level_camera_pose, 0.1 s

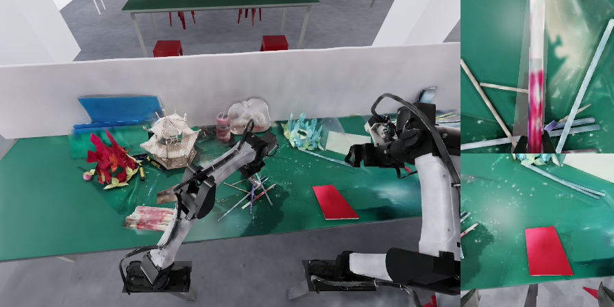R 408 518 392, -2 87 49, 100 2 0, 92. L 66 741 495, -8 96 26, 81 -9 57, 9. Camera 825, -1 78 63, 100 1 0
R602630348498587549600502500092 L517685374492596526581491557009

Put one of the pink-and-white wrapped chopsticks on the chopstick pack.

L517684375493596528581489557004
